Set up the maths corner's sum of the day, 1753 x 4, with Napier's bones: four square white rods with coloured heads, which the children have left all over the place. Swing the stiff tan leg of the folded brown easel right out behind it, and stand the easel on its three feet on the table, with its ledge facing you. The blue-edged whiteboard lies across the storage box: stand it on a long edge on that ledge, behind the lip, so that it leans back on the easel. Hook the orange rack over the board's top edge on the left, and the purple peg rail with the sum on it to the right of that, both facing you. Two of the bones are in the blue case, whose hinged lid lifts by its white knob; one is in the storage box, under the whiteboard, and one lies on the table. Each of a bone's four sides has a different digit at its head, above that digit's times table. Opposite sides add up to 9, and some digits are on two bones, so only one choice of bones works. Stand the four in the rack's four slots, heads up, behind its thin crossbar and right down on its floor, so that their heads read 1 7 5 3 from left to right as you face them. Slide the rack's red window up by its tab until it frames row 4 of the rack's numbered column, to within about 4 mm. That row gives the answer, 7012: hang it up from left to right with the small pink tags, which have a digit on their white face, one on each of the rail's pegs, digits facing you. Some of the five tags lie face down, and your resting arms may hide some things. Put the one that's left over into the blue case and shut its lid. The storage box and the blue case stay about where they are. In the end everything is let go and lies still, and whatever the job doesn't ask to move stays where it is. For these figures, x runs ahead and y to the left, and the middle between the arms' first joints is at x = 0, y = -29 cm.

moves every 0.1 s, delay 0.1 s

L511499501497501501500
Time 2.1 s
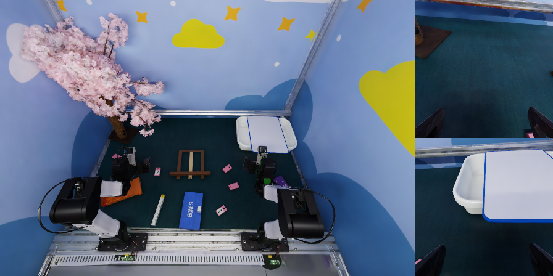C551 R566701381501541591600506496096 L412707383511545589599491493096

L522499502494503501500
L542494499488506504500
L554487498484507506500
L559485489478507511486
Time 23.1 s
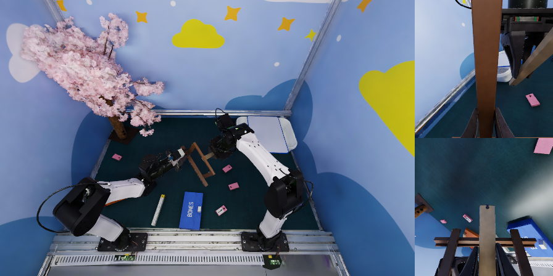C551 R506674367457588519554542427019 L483668369580498560554544428018

R501500501500500500510
R490497494497497506500 L500494499
R484496490496495508500 L501488499503501497490
R484496490496495508500 L501487499504501497490
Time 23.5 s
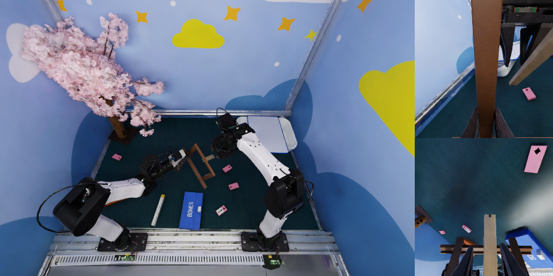C551 R511675370465590525553541426030 L483672369580504560553543427018

R489487488496495508500 L500487500504500497490
R496479487496495507500 L500487500504500497490
R502473487497496505500 L500489500503500497490
R507473486498496504500 L500491500502500498490
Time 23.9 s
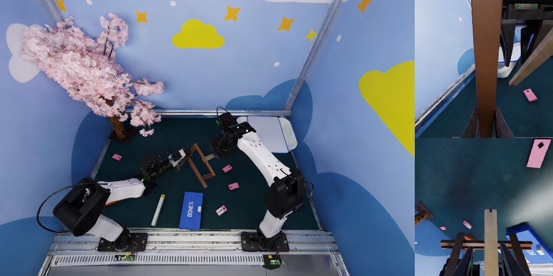C551 R510672369462589524554542427030 L483671369580502560553544427018

R521483486501495498500 L498496504498497497490
R531491485504492493500 L496501509495493497490
R548497484509489486500 L493508517490487495490
R561503483512486480500 L489513525486480494490
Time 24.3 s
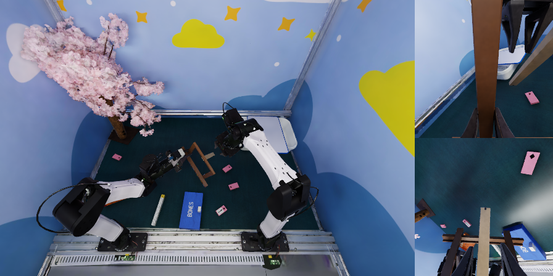C551 R516666368465590526558543431030 L482670370579500562556542429018

R573509481514483475500 L485522531482475493490
R577508482515481473500 L483531536478471493490
R578509481516479472500 L480540540476469493490
R576508483517478471500 L477545541475467494490
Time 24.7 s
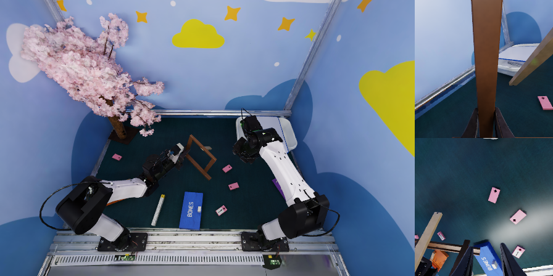C551 R540668362484592536575535444030 L479673377564504577573528438018

R572508483518478471500 L476549540476466493490
R568507485520478471500 L475551538478466493490
R557504489519479473500 L476552533480467493490
R547501494518480475500 L475551529482468494490
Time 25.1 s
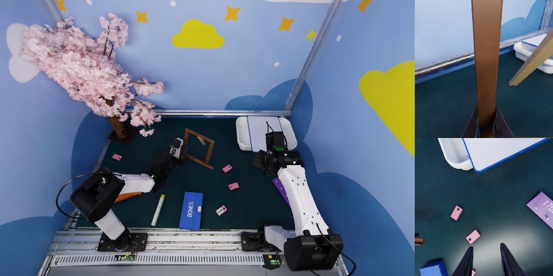C551 R566672353504587550590519460030 L473685388538519591591511460018

R530497501515483480500 L479543522486473495490
R519497504511485485500 L483536517489478496490
R506497507507488491500 L488524510493485498490
R500498507505492496500 L493516505496491499490
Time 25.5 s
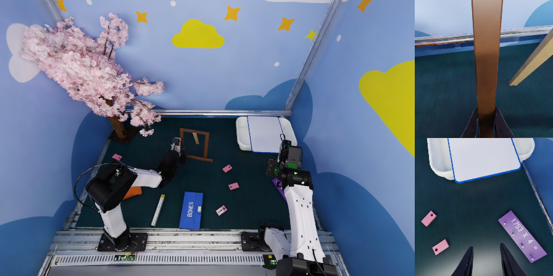C551 R578672350516578561596502473030 L468696395516529594598502483018

R495500506503494500500 L497510502497495500490
R494501505503496502500 L500509502498497501490
R494502504502496502500 L501509502498498502490
R494502503502497503500 L501509502498498502490
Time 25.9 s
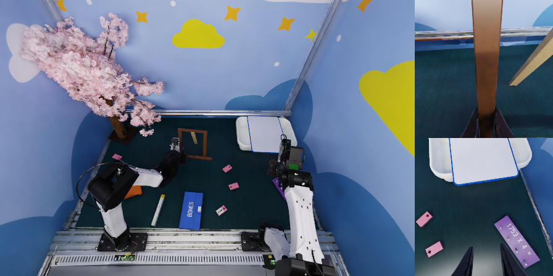C551 R579671351517576563597498476030 L466697395512530595599500487018

R495502502502497503500 L500508501498499502490
R496500502502498502500 L499506500498499502490
R497500501 L499504500
R498500501 L500502501
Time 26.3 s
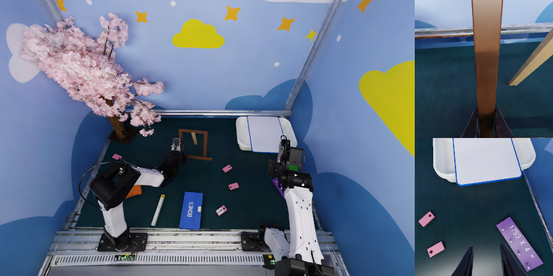C551 R578672352514575564598500478030 L466699396511532594599501488018

hold
hold
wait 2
L500508500
L500517500
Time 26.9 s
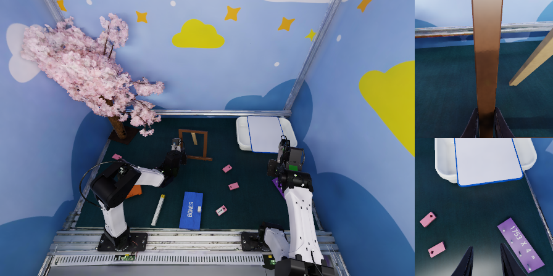C551 R578672352514575565598501479030 L466700396510532594599502489018

L500519500
L500515499
L500504499503500498490
L499503498
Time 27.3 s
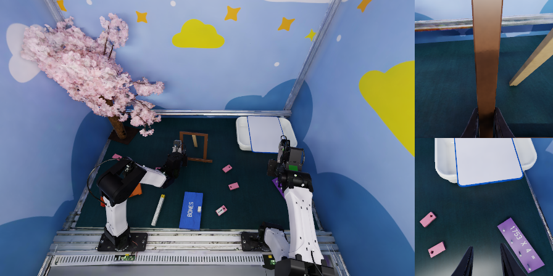C551 R578672352514575565598501479030 L467705396510533594599503489018

L498502497
L498502497
L497502497
L497502497
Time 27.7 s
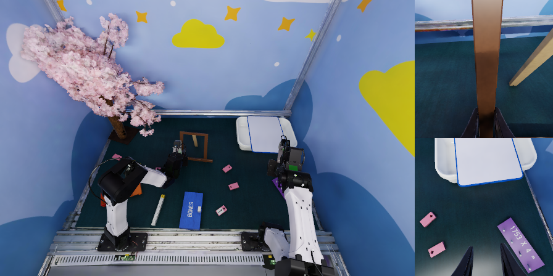C551 R578672352514575565598501479030 L467705397510532594599502489018

L497502497
L498502498
hold
hold
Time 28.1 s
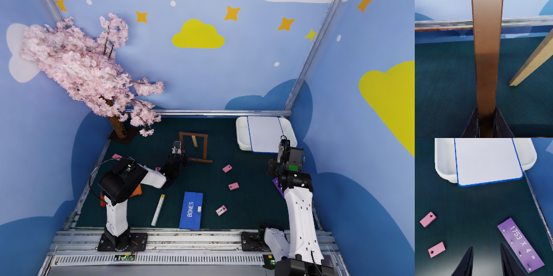C551 R578672352514575565598501479030 L467705396510531594599502489018

hold
hold
hold
L500501500499500501523
L500501500499500501523
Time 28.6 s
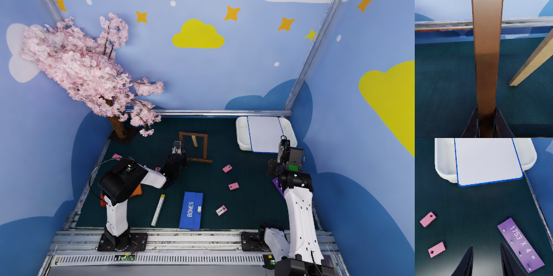C551 R578672352514575565598501479030 L467705396510531595599501489020

L499502500499500501519
L498510497495501504500
L498514496494501505500
L498514496494501505500
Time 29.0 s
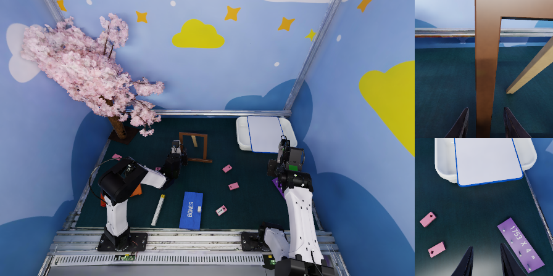C551 R578672352514575565598501479030 L467702397511526596599498489040

L497510488494501505500
L496506480495501504500
L494500472496501503500
L494498468497500503500
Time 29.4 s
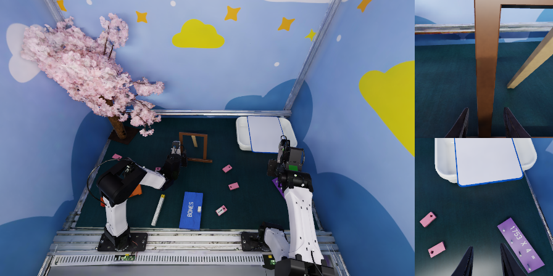C551 R578672352514575565598501479030 L467703394511529595599500488040

R500503505501502504500 L483496472493499504500
R500506510502503508500 L473496476489499506500
R502512521506507515500 L456491475484499508500
R503517530509510522500 L443491471479500509500
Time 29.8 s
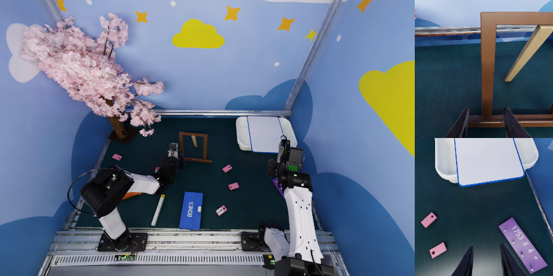C551 R578673353512575565597504477030 L463696387511531594599500488040

R505520537512512528500 L435494465475500508500
R505517541515513532500 L434500459472500508500
R507513543518514534500 L435508456471500508500
R507510543519513535500 L437509456470499507500
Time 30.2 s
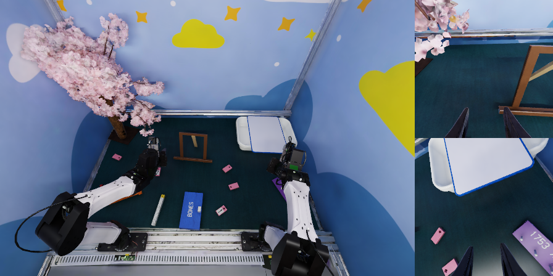C551 R580682359504574567591526466030 L444683382506539592600500493040

R509507541520513535500 L439503457472497504500
R511505539521513535500 L440498456475496502500
R513504537521513535500 L442498453476494500500
R515502535521513535500 L444499450476493499500
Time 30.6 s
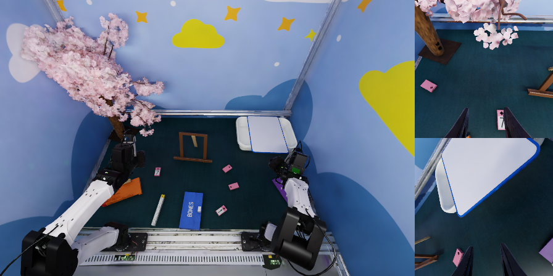C551 R585692369492563577566562457030 L418675372495556582600501505040

R518500533521512535500 L453501451478493498500
R520499531522512534500 L462503452479494497500
R523499529522511532505 L478507459483498496500
R525498526522509531505 L488509467485500496500
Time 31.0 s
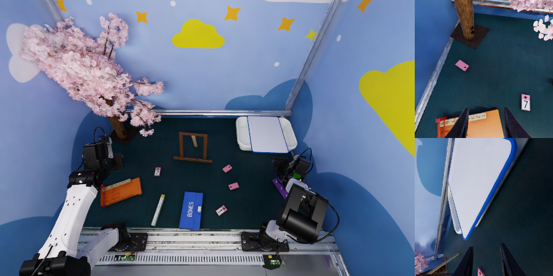C551 R591700377486548587531585458031 L399670360484567572598502520040

R524495523521507524500 L499510478489502497500
R521492520520505518500 L504509486492503497500
R512486514516502509500 L506507491495503498500
R506483509512500504500 L505505494496503498500
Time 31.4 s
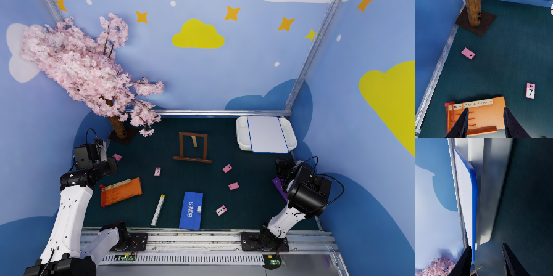C551 R598705382485532594504595468034 L396671355484573566598502521040

R503483505509499500500 L504504495497502499500
R502489503506499500500 L503504496497502499500
R502494502504499500500 L502503497
R502497501 L502502498
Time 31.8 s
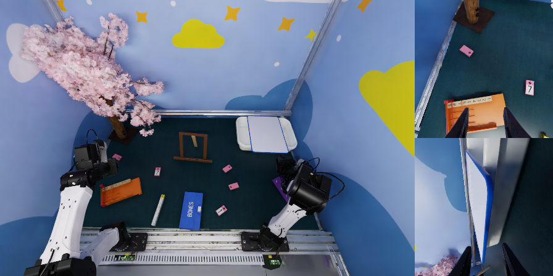C551 R598701384485525596502597475034 L397672353486575565598501520040

R502499501
hold
hold
hold
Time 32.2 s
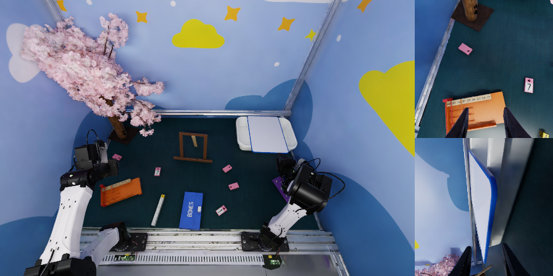C551 R599701384484523596502597477034 L397672353487575564598501519040

hold
hold
R500502509
R498504516
R496505524
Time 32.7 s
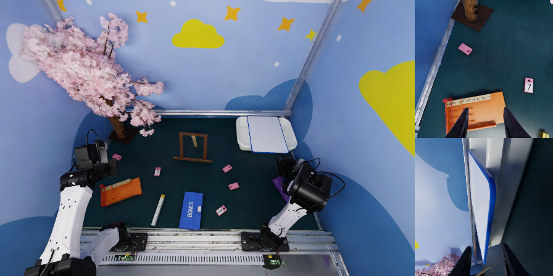C551 R599701384484523596501597477034 L397672353487575564598501519040

R494504527
R495503527
R497502524
R499502520
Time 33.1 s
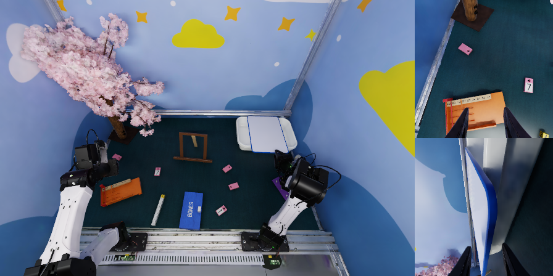C551 R598704392483523596501597477034 L397672353487575564598501519040

R498501516
R499500511
R499499507
R499499504
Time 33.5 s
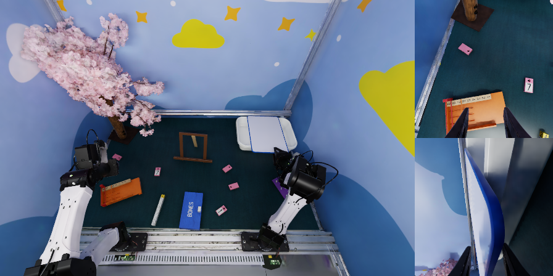C551 R598704396483523596501597477034 L397672353487575564598501519040

R498500503
R498500503
R498500503
R499500502
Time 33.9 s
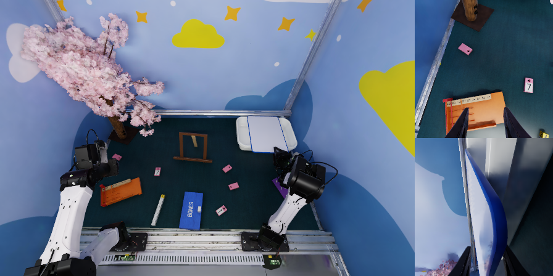C551 R597704396484523596501597477034 L397672353487575564598501519040

hold
hold
hold
hold
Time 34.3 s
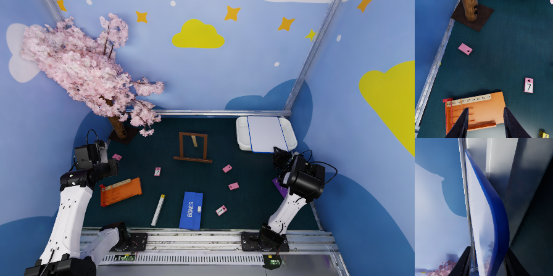C551 R597704397485523596502597477034 L397672353487575564598501519040

R500500500500500500478
R500500500500500500478
R500500500500500500488
hold
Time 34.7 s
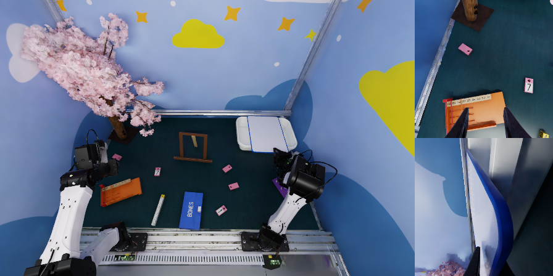C551 R598704397485522596502597478014 L397672353487575564598501519040

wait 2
R499492499499500500494
R499483499499500500494
R499473499499500500487
R498471498498500500488
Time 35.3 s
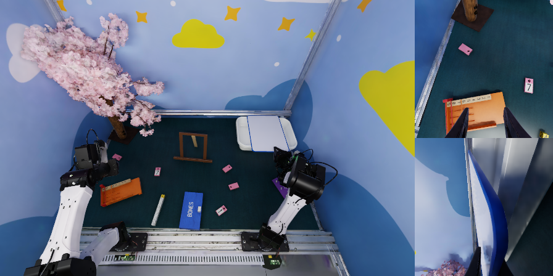C551 R598700398485520597503598480010 L397672353487575564598501519040

R497473496495500501491
R497478494492500503493
R498474495494500502493
R498472496496499501493
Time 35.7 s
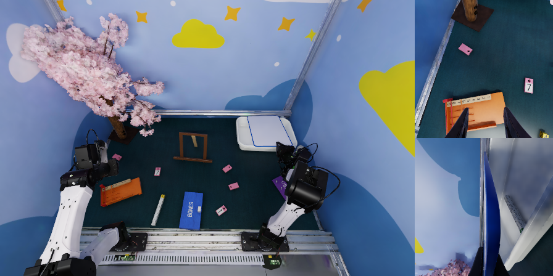C551 R598689398485520597502598480007 L397672353487575564598501519040

R499478497
R499482498
R499485498502499497493
R499485498502499497493
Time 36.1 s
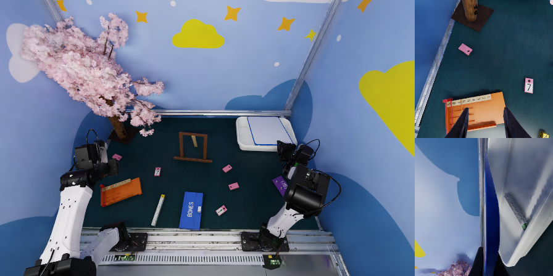C551 R598687397485524596499597475007 L397672353487575564598501519040

R499485498502499497493
R499486498503499497493
R500487499503499497493
R501487501504500497493
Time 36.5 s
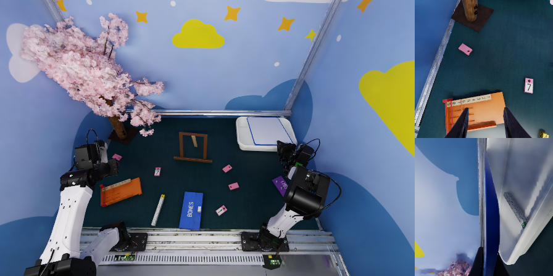C551 R597686397485526595499596474007 L397672353487575564598501519040

R501487501504500497493
R501489502504500498493
R501492502503500499493
R501494502
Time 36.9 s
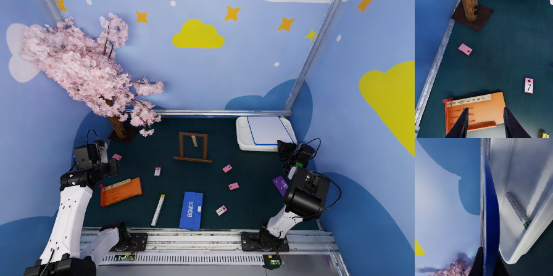C551 R597684396485525596501597475007 L397672353487575564598501519040

R501495502
R501496502
R501497501
hold
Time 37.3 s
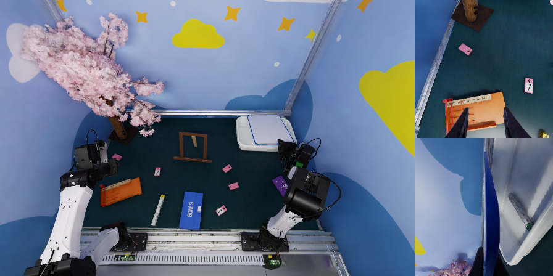C551 R597683397485523596502597477007 L397672353487575564598501519040

hold
hold
hold
hold
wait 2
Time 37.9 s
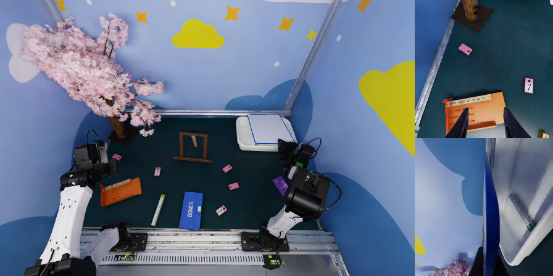C551 R597683397485523596502597477007 L397672353487575564598501519040

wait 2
R496490500500498500493
R492480500501495499493
R476463499503487497493
R460451497505479495493
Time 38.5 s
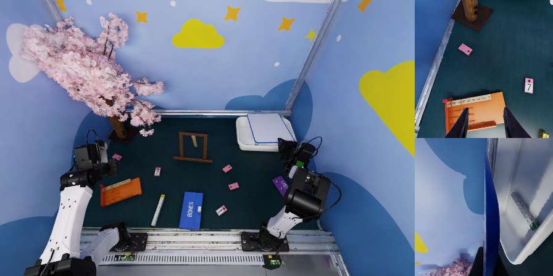C551 R597679397483522596502598478007 L397672353487575564598501519040

R444449493507470492493
R434455489508465491493
R432467482508463489493
R433474477508464489493
